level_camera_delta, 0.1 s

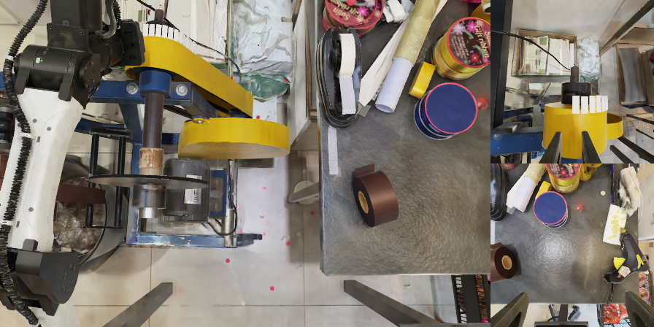R 454 577 44, 1 88 48, 100 -2 2, 94. L -190 713 322, 17 81 56, 98 -18 -4, 19. Camera 831, 1 99 14, 100 -1 0

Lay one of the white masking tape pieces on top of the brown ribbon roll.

L502496510504499500499
